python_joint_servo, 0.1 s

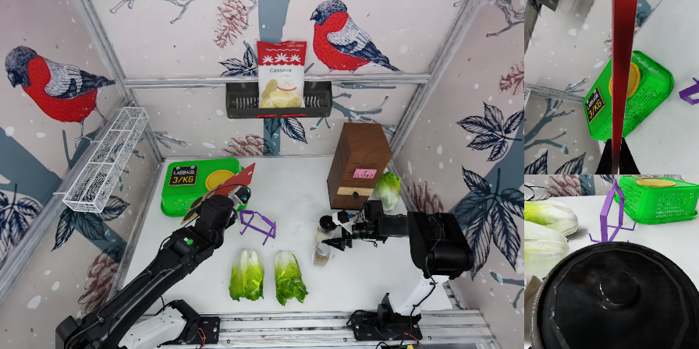R joints -4 102 41 -11 -69 -71, 296 -167 63, 17 92 -34, 98 -18 0, 77. L joints -36 57 51 -27 -36 35, 305 204 259, 90 7 -44, -32 -58 -75, 5. Camera -130 67 884, 66 0 -75, -2 -100 -1
right.servo_j([-0.069, 1.772, 0.713, -0.190, -1.202, -1.241])
right.gripper.move(0.077)
left.servo_j([-0.631, 0.998, 0.896, -0.464, -0.628, 0.610])
left.gripper.move(0.005)

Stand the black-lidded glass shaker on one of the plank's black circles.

right.servo_j([-0.069, 1.772, 0.713, -0.190, -1.200, -1.241])
right.gripper.move(0.076)
left.servo_j([-0.666, 1.054, 1.020, -0.367, -0.653, 0.322])
left.gripper.move(0.000)
